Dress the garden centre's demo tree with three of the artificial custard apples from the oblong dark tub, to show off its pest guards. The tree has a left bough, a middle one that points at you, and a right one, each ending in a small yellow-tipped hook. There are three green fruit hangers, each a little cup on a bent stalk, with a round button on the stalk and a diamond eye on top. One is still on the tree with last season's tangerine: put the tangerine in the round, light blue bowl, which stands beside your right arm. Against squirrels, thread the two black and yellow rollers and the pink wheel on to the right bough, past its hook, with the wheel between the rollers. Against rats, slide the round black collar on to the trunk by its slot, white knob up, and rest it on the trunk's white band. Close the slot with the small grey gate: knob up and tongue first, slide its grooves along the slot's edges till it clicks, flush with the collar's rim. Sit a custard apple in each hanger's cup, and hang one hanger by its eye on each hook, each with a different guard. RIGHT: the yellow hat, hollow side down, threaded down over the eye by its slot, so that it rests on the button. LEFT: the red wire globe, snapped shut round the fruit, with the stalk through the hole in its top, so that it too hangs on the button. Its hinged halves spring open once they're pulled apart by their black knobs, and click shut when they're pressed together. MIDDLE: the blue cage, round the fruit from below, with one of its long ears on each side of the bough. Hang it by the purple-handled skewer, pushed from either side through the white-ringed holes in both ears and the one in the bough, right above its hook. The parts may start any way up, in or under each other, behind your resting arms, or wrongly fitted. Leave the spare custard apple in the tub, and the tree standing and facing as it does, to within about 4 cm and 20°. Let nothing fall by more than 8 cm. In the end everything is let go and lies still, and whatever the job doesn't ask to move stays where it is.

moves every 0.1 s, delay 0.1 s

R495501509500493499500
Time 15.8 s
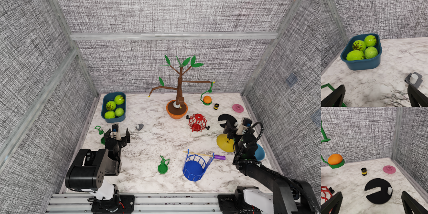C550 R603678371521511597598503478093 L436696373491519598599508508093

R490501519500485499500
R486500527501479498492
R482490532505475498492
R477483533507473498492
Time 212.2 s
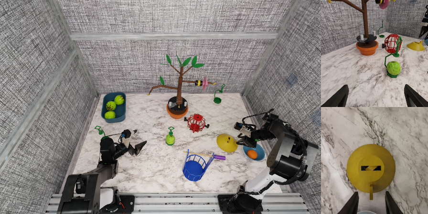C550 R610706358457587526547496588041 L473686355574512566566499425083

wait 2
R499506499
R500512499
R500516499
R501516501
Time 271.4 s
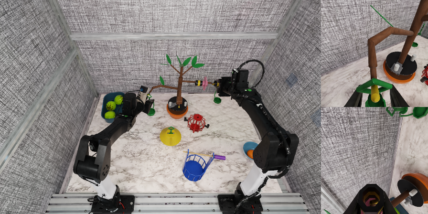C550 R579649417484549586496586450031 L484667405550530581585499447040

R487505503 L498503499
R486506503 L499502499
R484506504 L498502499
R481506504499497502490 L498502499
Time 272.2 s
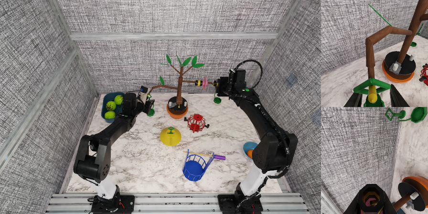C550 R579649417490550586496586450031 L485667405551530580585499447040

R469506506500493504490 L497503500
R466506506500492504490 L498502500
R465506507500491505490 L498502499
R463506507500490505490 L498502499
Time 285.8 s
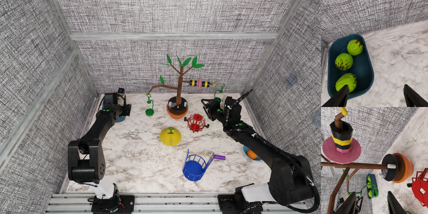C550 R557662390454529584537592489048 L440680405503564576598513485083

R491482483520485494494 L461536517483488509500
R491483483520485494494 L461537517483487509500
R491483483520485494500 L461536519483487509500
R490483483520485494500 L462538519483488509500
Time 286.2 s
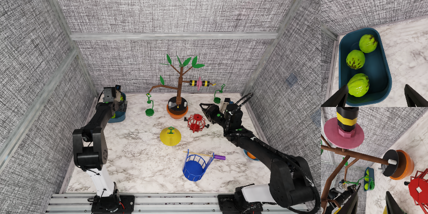C550 R555665386445523580544590504043 L429685414489571570598519495083

R490483483521484494500 L462540518483488509500
R490483483520485494500 L465540515483489508500
R489487482521483493495 L470544512485491506500
R487491480522481491495 L475547510487493504500
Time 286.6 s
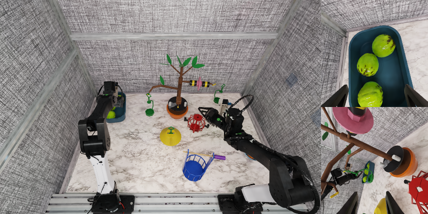C550 R552666383436517575548585521041 L420691423478575562596526503083

R486495479523480490495 L483541502489496503500
R485500480523479489500 L489532497490497502500
R484502480523478489500 L493523493492498501500
R484502481523478489500 L495518494493499501500
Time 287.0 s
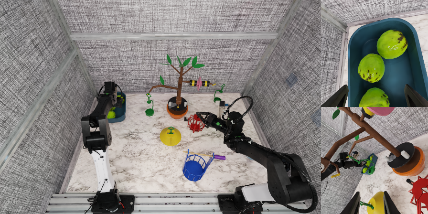C550 R549669378427513567551576541036 L417697425475577558596528504084

R484502480523478489495 L495519494493499501500
R484503480523478489495 L495519494493499501500
R485505480523478489500 L495519495493499501500
R485507481523478489500 L495519495493499501500
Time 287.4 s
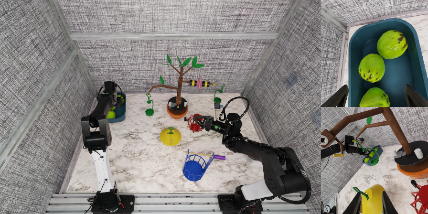C550 R544673374415511552547559565032 L417696425475577558596528504084

R485507482522479489500 L495519494493499501500
R484506483522478490500 L495521494493499501500
R483504485522478490500 L495522493493499501500
R483505487521478490500 L495522493493499501500
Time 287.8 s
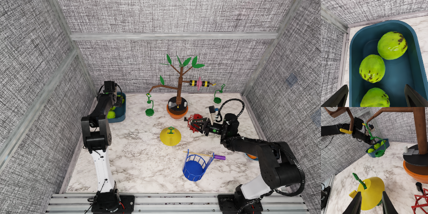C550 R541677370409513540541543580032 L417696425475577559596528504084

R481507486520477489500 L495522493493499501500
R480510484519477489500 L495522493493499501500
R480512484518477489500 L495522493493499501500
R481514484517477489500 L495521494493499501500
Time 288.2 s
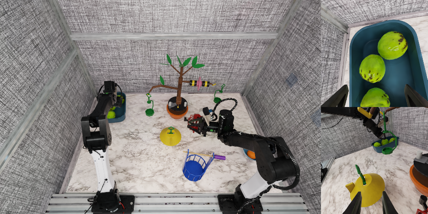C550 R535681369404518523527518595032 L416697425475577558596528504084

R479516485515478490500 L496518494494499500500
R478515485513480491500 L498510496496499500500
R481513484509483493500 L499502498
R484509486505488496500
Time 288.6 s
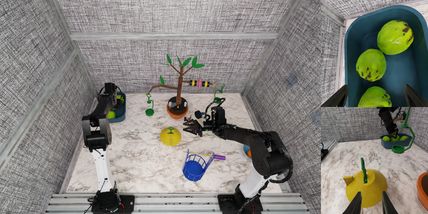C550 R528686367404527510510501599032 L415701424474580554596529504084

R486504490502492499500
R487502493500495500500
R488500496500497500500
R489497499
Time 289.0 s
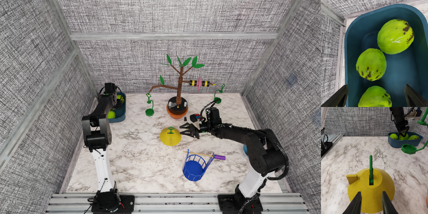C550 R524689364404529505504499600032 L415702423474580553596529504084

R489496500
R488496501
R489496501
R492495501
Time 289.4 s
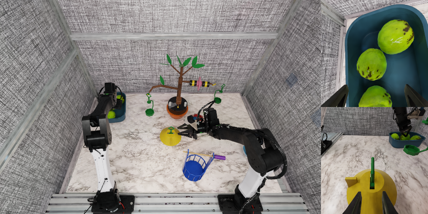C550 R522690364405530505504497600032 L415701423474580553596529504084

R495494501
R497494501
R497494500
R497494500
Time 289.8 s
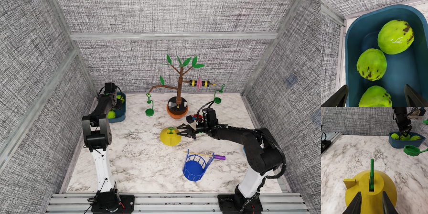C550 R521690364405530505504496600032 L415701423474580553596529504084

R497494500
R497494499498498502500
R497494499499498502500
R497494499
R497493499
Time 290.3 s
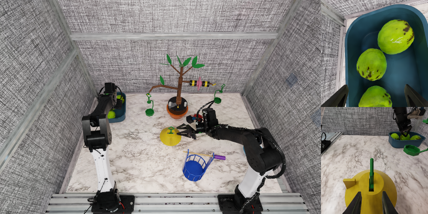C550 R521690365405530505504496600032 L415701424474580553596529504084

R497493499
R497493499
R497493499
R497493499
R497494499
R498495498498498501500
R499497497
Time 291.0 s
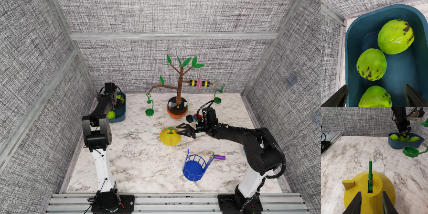C550 R521689365404529505504496600032 L415701424474580553596529504084

R499499497
R499500496498498501500
R500500496
R499500496
R500500496
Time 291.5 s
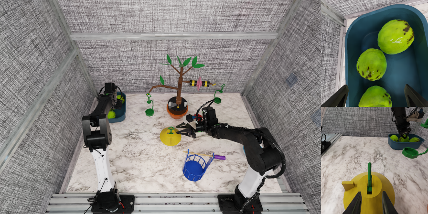C550 R521688365404529505504496600032 L415701424474580553596529504084

R500500496
R500500496
R500500496
R500500496
R500500496
R500500496
R500500497
R500501497
R500501498
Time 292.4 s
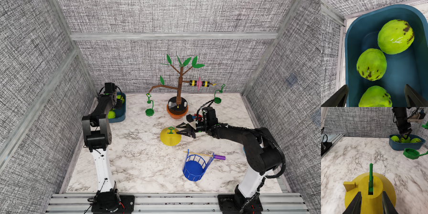C550 R520688365404528504503496600032 L415701424474580553596529504084

hold
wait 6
R495503499 L498505503
R491504499 L496510506
R487505500499501500500 L494514508
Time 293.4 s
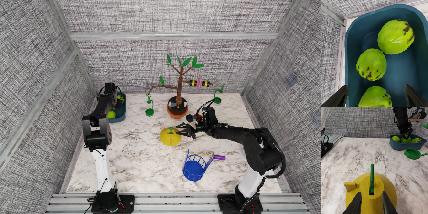C550 R519688364404528502501498600032 L415702424474581553596529504084

R486505503 L493516510
R486504506502503500500 L493512511
R487504507502504499500 L494508512
R487504508503504499500 L495506512503501500500
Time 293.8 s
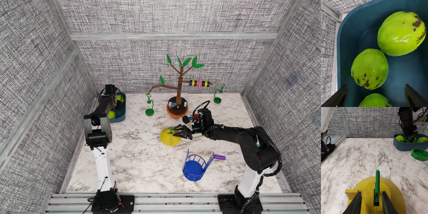C550 R514690362404528500500501600032 L413708426473582551596529504084

R486503509503505499500 L495506512503501500500
R491502510504505500500 L495507512503501500500
R495499510504504500500 L496508512
R499497511504504500500 L497505509
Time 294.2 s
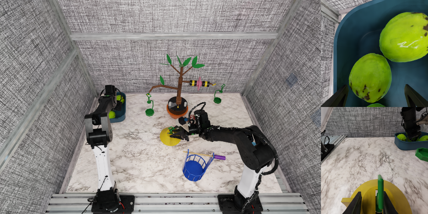C550 R511692362404528500501501600032 L412711428473581552596529505084

R500497510504504500500 L498504509502502500500
R500497509504504500500 L498503509502502500500
R500497509504503500500 L498503509502502500500
R500498509504503500500 L497505508
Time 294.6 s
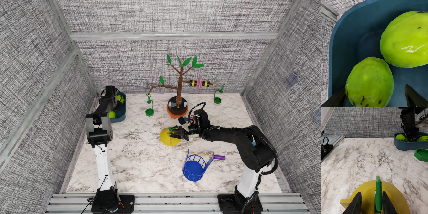C550 R511692362404528501501501600032 L411713430473581552596529505084

R500498508504503500500 L498506508
R500498508504503500500 L497506509
R500498508504503500500 L498503507
R500498508504503500500 L499501505
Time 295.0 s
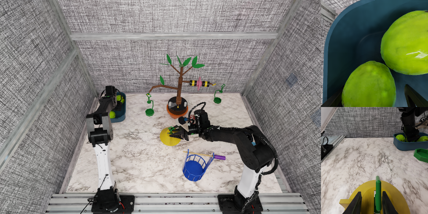C550 R511691362404528501501501600032 L410716431472581552596529505084

R500498508504503500500 L499498504
R500498507503502500500 L500498504
R501499506503502500500 L500498504
R500499506502502500500 L500498504
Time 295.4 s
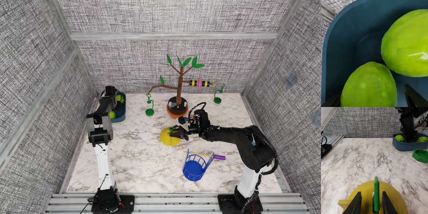C550 R511691363404528502502500600032 L410715432472581552595529505084

R501499506502502500500 L500498504
R501499506502502500500 L500498504
R501499506503502500500 L500498504
R501499506503502500500 L500499503
R500499506502502500500 L500499503
R501499506502502500500 L500499503
R501499506502502500500 L500499503
R501499505502502500500 L500499503
R501498506503502500500 L500499503
R501499505503502500500 L500499502
R501499505503502500500 L500500502
R501499505502502500500 L500500502
R501499505502502499500 L500500502
R501499505
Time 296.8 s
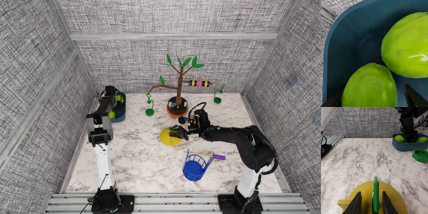C550 R511691363404528502502500600032 L410715432473581553596529505084

R501499505502502499500
R501499505
R501499505
R501499505
R501499505
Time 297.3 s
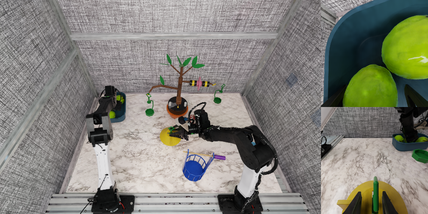C550 R511691363404528502502500600032 L410715432473580553596529504084

R501499505
R500498504
R501498503
R501499502
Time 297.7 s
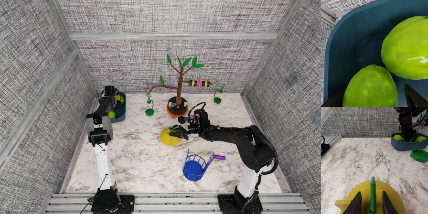C550 R511691364404529504504499600032 L410715432473580554596529504084

hold
R501499502
R501498502
R501499501
R501498502
R501498502
R501498502
R501499502
R501499502
R500499501
hold
hold
R501499501
R501499501
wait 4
R500499500501500501494 L500500499500500500494
R500499500501500501494 L500500500500500500494
R500499500501500501488 L500499500500500500488
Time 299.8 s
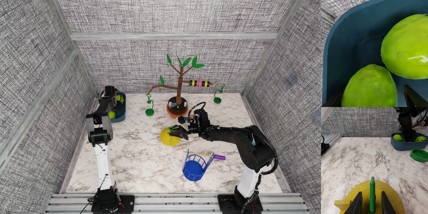C550 R511691364404529504504498600026 L410716432473581553596529504078

R500499500500500501488 L500498501501500500488
R500500500500500500488 L500498501501500500488
R500500499500500500491 L500498501501500500488
R500500499500500500493 L500498501501500500488
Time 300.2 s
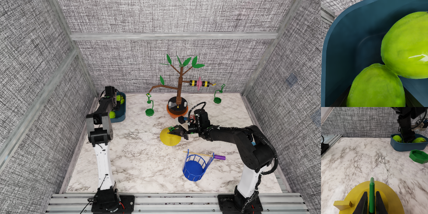C550 R511691364404528504504498600008 L410716432473580553596529504064

R500500499500500500495 L500498501501500500488
R500500500500500500495 L500497501500500500488
R500500500500500500495 L500498500500500500488
R501500500500500500504 L500498500500500500494
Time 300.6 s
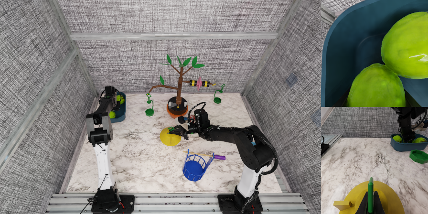C550 R511691364404528504503498600007 L410716432473580553596529504061

L500498500500500500494
L500498500500500500494
L500498500500500500504
L500498500
L500498500
L500498500
L500498500
L500498500
L500498500
L500498500
L500498500
L500498500
L500498500
L500498500
L500498500
L500498500
L500498500
L500498501
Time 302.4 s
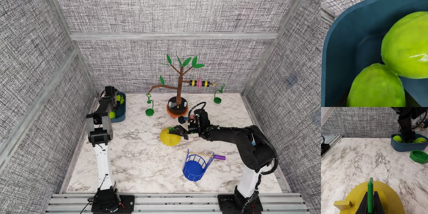C550 R511691364404528504503498600007 L410716432473580553596529504061

L500498501
L500498501
L500498502
L500498502
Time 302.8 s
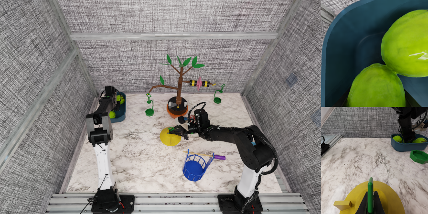C550 R511691364404528504503498600007 L410716432473581552596529504061

L500498502
L500498502
L500498502
L500498502
R500487500 L501485501
R500473500 L502472499
R502459499499502500500 L503459498
R504445499501503501500 L503449498
R516448494502507503500 L505444497504501500500
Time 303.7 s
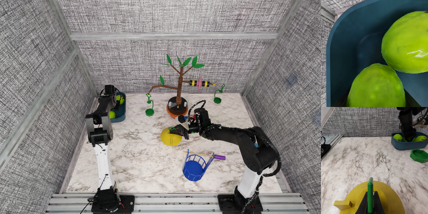C550 R511687363405531504504500600008 L410713431474582550596529503061

R528459490502512503500 L506440496505501500500
R536474487499515502500 L507442495506501500500
R539484488497518501500 L515446490510504498500
R539484491498519502500 L524451484513507496500
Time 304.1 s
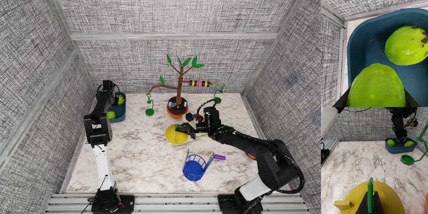C550 R521676359406530517517497599008 L411701429474582552596528503061

R537484493499518502500 L528457481514508495500
R538483496499519503500 L534458486518510494500
R538483499499520503500 L538460490521511493500
R534486500499519503500 L535465491520511493500
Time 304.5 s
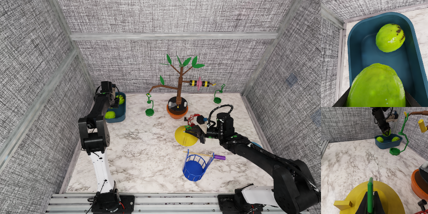C550 R534673356411530535536497593008 L419695419483579559598522498061

R534486503499519502500 L536465491522511492500
R536487505498520502500 L537463490524512491500
R533488506498518502500 L534466491522511492500
R533489508498519503500 L536464491523511492500
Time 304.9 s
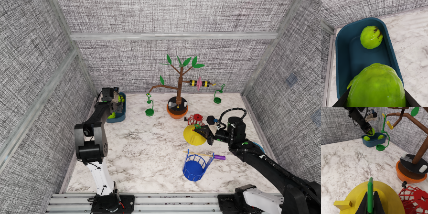C550 R544671356419530550551496586008 L427692413494574567598516491061

R534489511498520503500 L538464490525511491500
R530490511499518503500 L535469489522510491500
R531487515500520503500 L537469487522511490500
R531486519500521503500 L538467487524511490500
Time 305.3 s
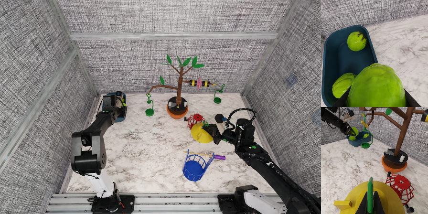C550 R555669359431531565568497574008 L438689406508563578598509483061

R528487518500519503500 L534470486522510491500
R530484524501520503500 L537471485523511490500
R531478529503521503500 L538470485525511490500
R527475528504519503500 L533473485522510490500
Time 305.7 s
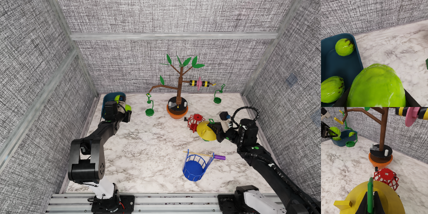C550 R564670364444534576580498560008 L448689399520551584597504475061

R527472534505520503500 L535473483523511490500
R527471538505521503500 L535471483524511490500
R526471538506520504500 L533473482523510490500
R526469542507521504500 L534474482523511490500
